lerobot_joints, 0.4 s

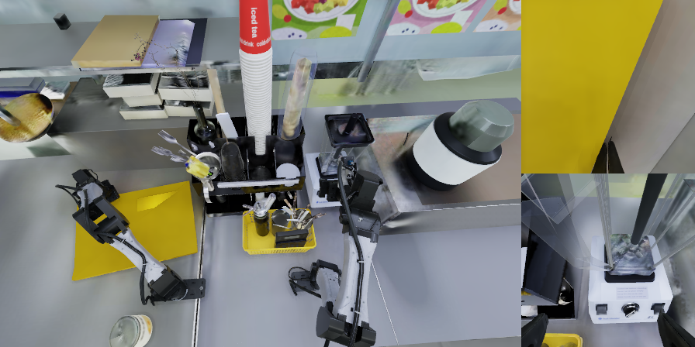R joints -20 53 66 -49 -14 -11, 278 -322 318, 83 -2 -56, -2 -100 1, 92. L joints 43 144 117 -38 9 -79, 446 648 13, 41 19 -89, 77 46 45, 0. Camera -85 -48 974, 53 -3 -85, -6 -100 -1
{"right_j1.pos": -19.7, "right_j2.pos": 53.3, "right_j3.pos": 66.0, "right_j4.pos": -48.7, "right_j5.pos": -14.5, "right_j6.pos": -10.8, "right_grip.pos": 100, "left_j1.pos": 42.9, "left_j2.pos": 144.4, "left_j3.pos": 117.4, "left_j4.pos": -37.6, "left_j5.pos": 8.6, "left_j6.pos": -79.2, "left_grip.pos": 0}

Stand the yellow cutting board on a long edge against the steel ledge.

{"right_j1.pos": -19.7, "right_j2.pos": 53.3, "right_j3.pos": 66.0, "right_j4.pos": -48.7, "right_j5.pos": -14.5, "right_j6.pos": -10.8, "right_grip.pos": 100, "left_j1.pos": 45.7, "left_j2.pos": 143.8, "left_j3.pos": 114.3, "left_j4.pos": -38.0, "left_j5.pos": 5.7, "left_j6.pos": -79.6, "left_grip.pos": 0}
